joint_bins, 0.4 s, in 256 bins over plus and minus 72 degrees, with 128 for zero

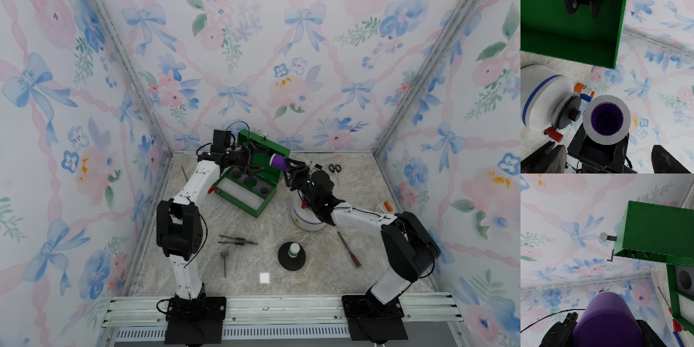R joints 33 100 58 39 2 96, 448 -19 258, 85 52 -5, -10 6 -99, 50. L joints -12 111 98 -25 56 -75, 460 69 277, 25 -91 -34, 40 -22 89, 73. Camera -94 95 902, 61 -2 -79, -1 -100 1

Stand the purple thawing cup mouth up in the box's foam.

128 128 128 128 128 128 107 126 129 127 135 124 124 203
